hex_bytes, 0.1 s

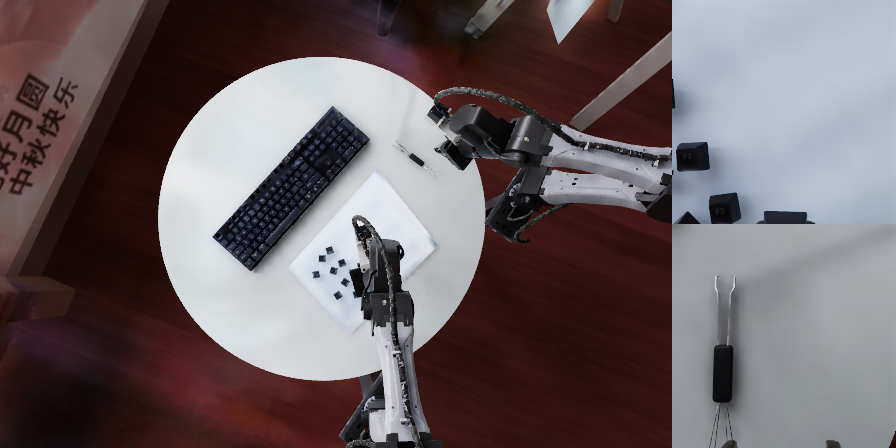R 250 944 292, -36 89 28, 62 0 78, 38. L 75 964 13, -11 94 33, 96 0 30, 15. Camera 1031, 0 99 11, 100 0 0

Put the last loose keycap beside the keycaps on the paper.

80080080080080080097B7CF7577F37EB7F380BFFF
